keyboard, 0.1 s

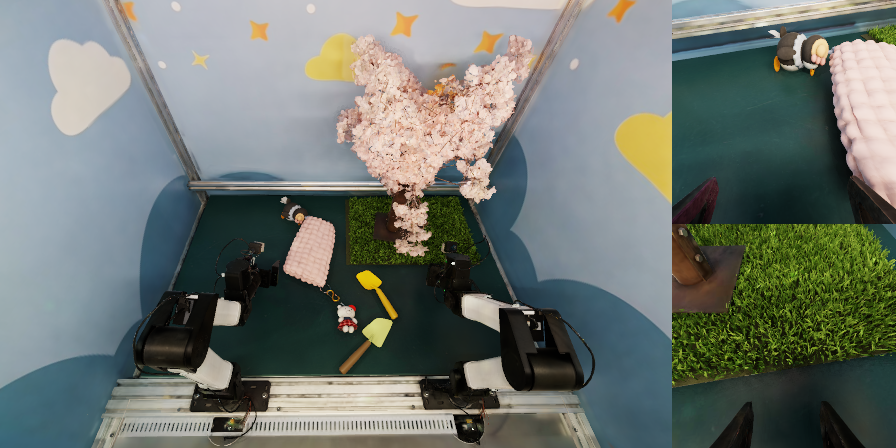R 358 818 493, 9 62 78, 99 3 -14, 49. L -232 805 506, 14 41 90, 98 6 -17, 93. Camera 875, 1 77 64, 100 -2 0

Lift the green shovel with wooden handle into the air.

R> a11 f1 s17 k2 e2 j2 x8
